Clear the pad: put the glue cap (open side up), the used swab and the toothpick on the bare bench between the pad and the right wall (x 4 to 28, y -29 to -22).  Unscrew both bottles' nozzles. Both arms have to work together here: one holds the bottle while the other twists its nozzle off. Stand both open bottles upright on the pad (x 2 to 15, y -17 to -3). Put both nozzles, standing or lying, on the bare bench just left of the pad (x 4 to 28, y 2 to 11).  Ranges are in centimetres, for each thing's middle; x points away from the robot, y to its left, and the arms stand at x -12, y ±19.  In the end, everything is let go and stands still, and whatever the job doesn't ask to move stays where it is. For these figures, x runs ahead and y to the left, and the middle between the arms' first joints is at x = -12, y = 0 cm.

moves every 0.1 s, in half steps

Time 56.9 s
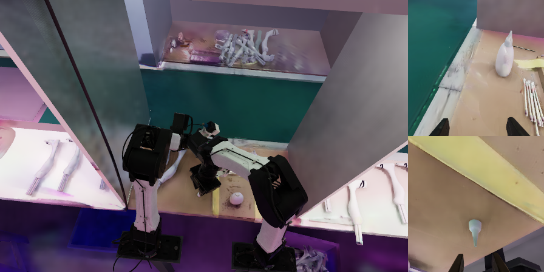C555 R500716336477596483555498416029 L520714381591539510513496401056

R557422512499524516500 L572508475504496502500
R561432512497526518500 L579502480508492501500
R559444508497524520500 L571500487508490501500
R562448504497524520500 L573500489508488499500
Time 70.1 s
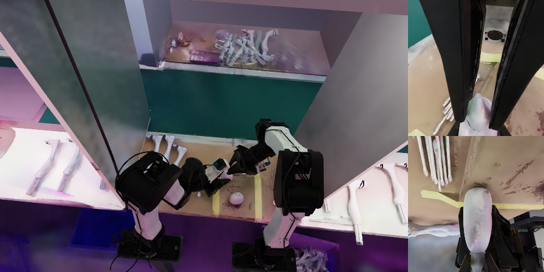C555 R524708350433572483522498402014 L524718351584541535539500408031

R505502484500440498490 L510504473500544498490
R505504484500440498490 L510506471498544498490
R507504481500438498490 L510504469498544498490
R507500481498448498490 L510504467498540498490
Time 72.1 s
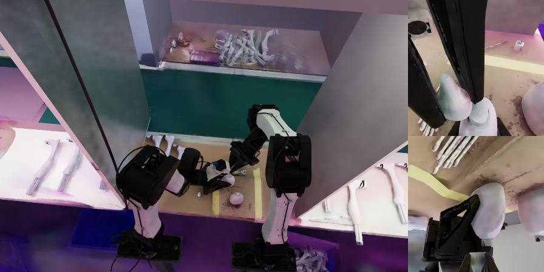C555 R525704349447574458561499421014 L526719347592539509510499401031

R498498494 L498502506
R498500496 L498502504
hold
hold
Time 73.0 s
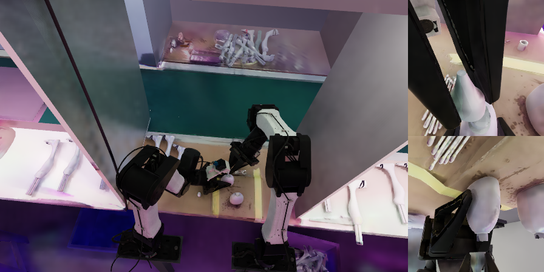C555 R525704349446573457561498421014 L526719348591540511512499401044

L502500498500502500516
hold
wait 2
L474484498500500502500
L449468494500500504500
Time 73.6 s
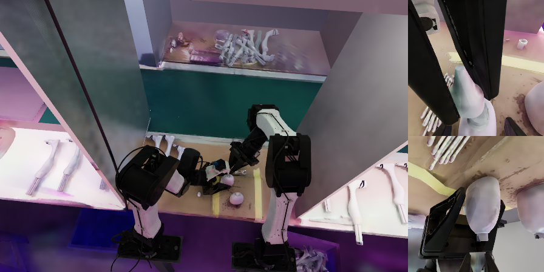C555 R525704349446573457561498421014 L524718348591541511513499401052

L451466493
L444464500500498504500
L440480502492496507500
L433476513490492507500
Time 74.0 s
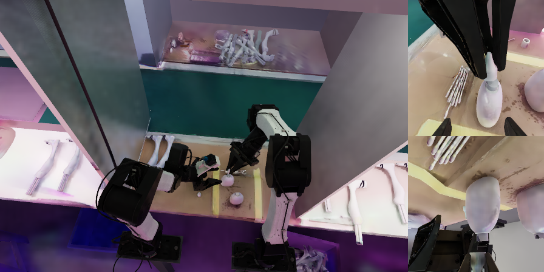C555 R525704349446573457561498421014 L515713351589542517518500402052

R486496501507500491490 L440470534496484504500
R472492500513498483490 L449474544496480502500
R462488503520498475490 L452482552496476502500
R454490503526498470490 L452478562496472500500
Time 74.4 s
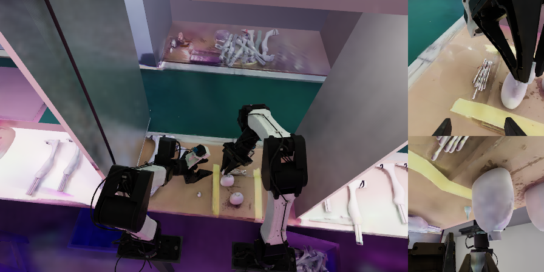C555 R519704348453577457564497423014 L506710358586544526529499404052

R452494507530502468490 L451474574498468502500
R453504511530504468490 L449476576498466502500
R447520516530506468490 L447480578496466502500
R443530520532506470490 L445484576494464502500
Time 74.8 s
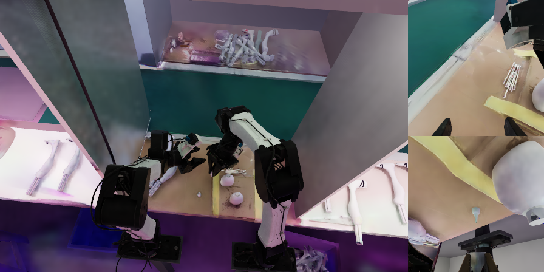C555 R508705346467587464567495426014 L499706369581544539544500410052

R437534522534506470490 L446484580496462502500
R460522527529508478490 L460486557496472502500
R472532530525510482490 L458484561498470502500
R482544531521512484490 L457482565500470502500
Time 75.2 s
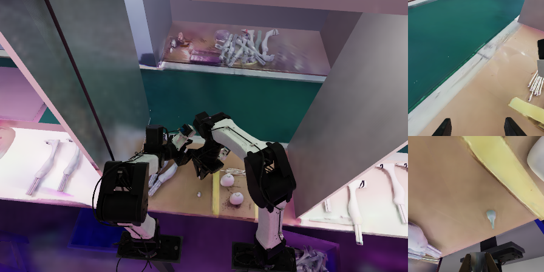C555 R499709346475592471568495427014 L494705376575545548554499416052

R484552527519510487490 L455482569500468502500
R487558521515506489490 L466484553502476502500
R495554520514506493490 L478486534502484502500
R502546524512506495490 L485488521502490502500
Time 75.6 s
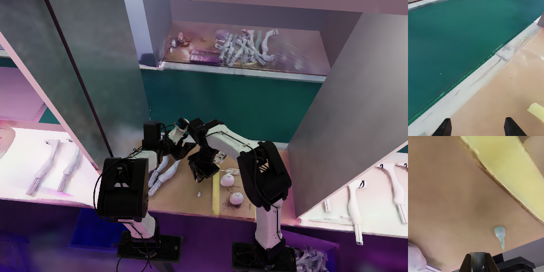C555 R497717346479595475566494425014 L489704383569547555563498422052

R502532524512504497490 L487488517504492502500
R502526522512504499490 L489488517504494502500
R503524520510504497490 L489488515504494500500
R503526516510504497490 L491488513
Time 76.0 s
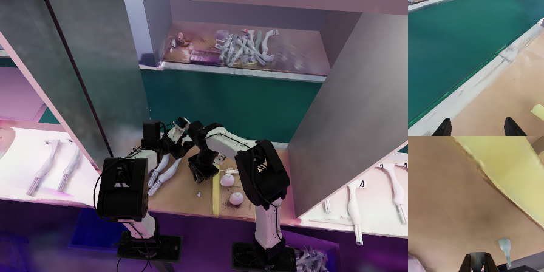C555 R497721347479595476566496425014 L488704384568547556564499423052

R503526518508502497490 L495492508
R505526516508502497490 L498494504
R505526516508502497490 L500496502
R505522514508502497490 L500496502
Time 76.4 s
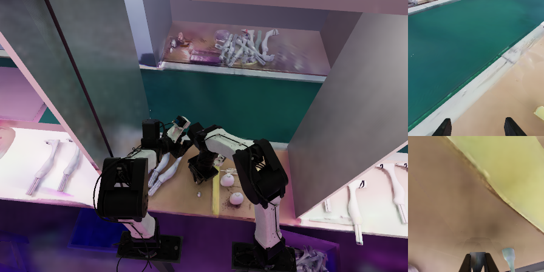C555 R497724347479595476565496425014 L487703385568546557565499424052

R505516514508502497490
R505510514508502497490
R505508514508502497490
R505508512508502497490
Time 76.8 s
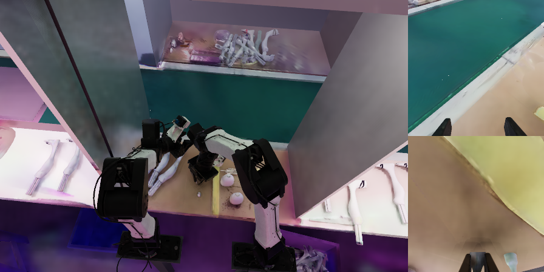C555 R497725348479595478565496424014 L487703385568546558565499424052

R505506512506502498490
R505502508
R502500506
hold
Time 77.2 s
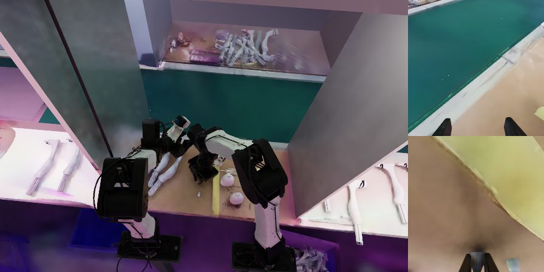C555 R497725349480596480565498424014 L487703385568546558565499424052

hold
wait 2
R500498500500500500516
R500498500500500500516
R500498500500500500514
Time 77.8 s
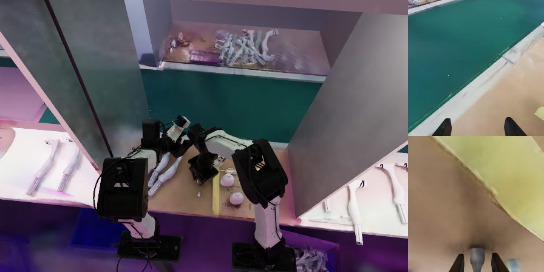C555 R497726349480596480565498424028 L487703385568546558565499424052

hold
hold
hold
R500466500
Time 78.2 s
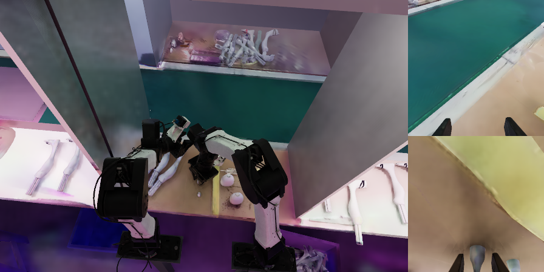C555 R497726349480596480565497424029 L487703385568546558565499424052

R500432500
R506388496500500500511
R510352493504500502511
R521350482502500502516
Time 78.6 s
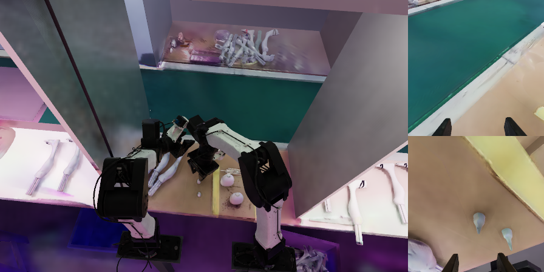C555 R497712350479596481565499424041 L487703385568546558565499424052

R530364472498500500511
R528416472494500496506
R522456476494498496500
R513480483494498496500
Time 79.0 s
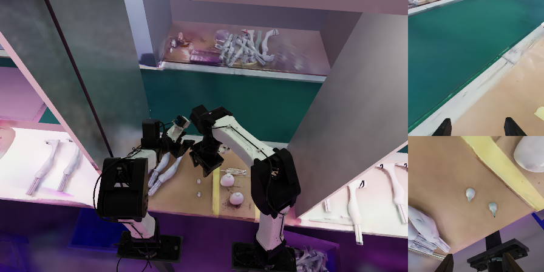C555 R500700347480596481564498423049 L487703385568546558565499424052

R507484489
R504484496
R502484500
R500486502
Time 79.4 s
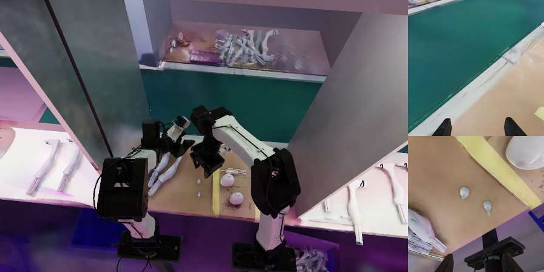C555 R500699346481596478564496424049 L487703385568546558565499424052

R500488502
R500492502
R500494502
R500494502
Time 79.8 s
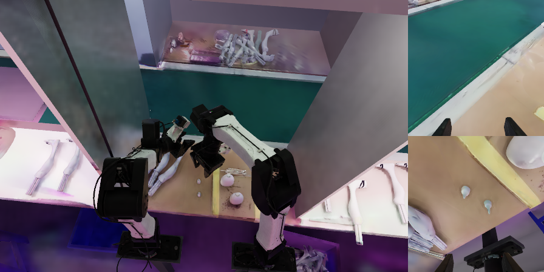C555 R501698346481596479565496424049 L487703385568546558565499424052

hold
hold
hold
hold
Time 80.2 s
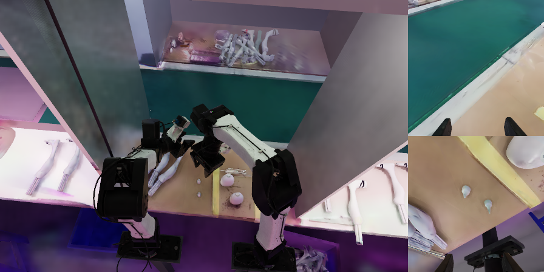C555 R501698346480596479565497424049 L487703385568546558565499424052

hold
hold
hold
hold
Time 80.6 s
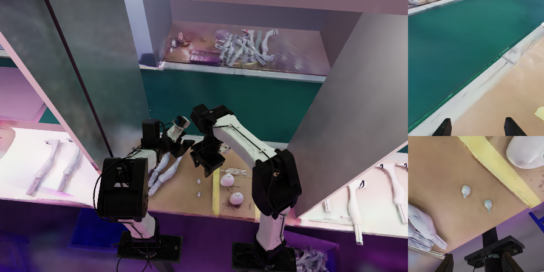C555 R501698346480596479565497424049 L487703385568546558565499424052

hold
hold
hold
hold
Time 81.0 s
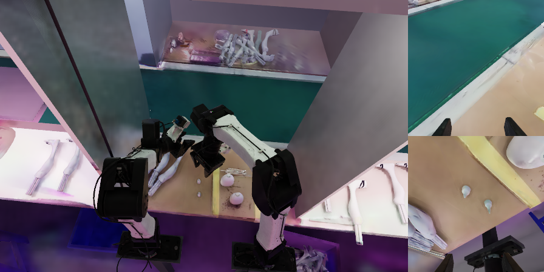C555 R501698346480596479565497424049 L487703385568546558565499424052

hold
hold
hold
hold
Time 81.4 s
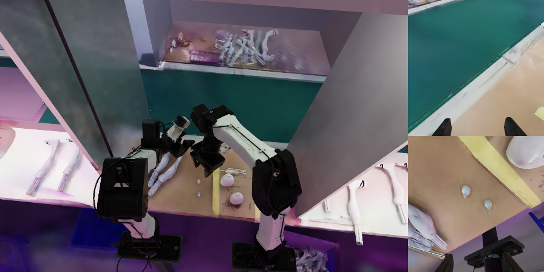C555 R501698346480596479565497424049 L487703385568546558565499424052

done
